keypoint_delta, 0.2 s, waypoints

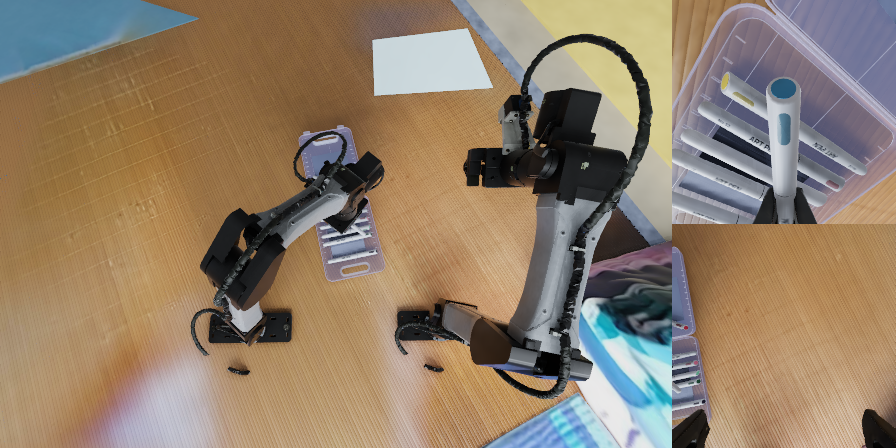R 292 578 296, 0 88 47, 100 -1 1, 93. L 21 825 275, 4 100 5, 63 -6 77, 11. Camera 878, 0 95 30, 100 0 0

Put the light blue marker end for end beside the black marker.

R500500500 L509494476508498500512500514
